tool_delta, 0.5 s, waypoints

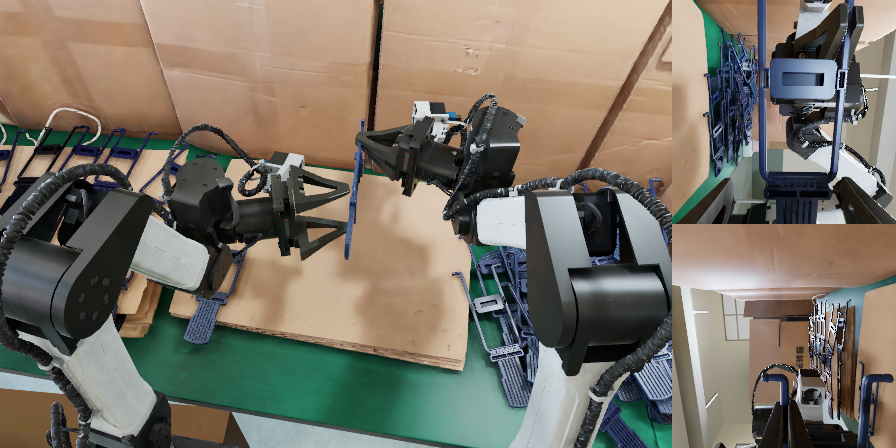R 41 519 539, -90 1 43, 0 100 -2, 4. L 6 550 438, 99 -1 15, -1 -100 4, 74. Camera 728, 0 80 60, 100 0 0

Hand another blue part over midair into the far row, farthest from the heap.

R500500500500500500496 L510508516498508502499
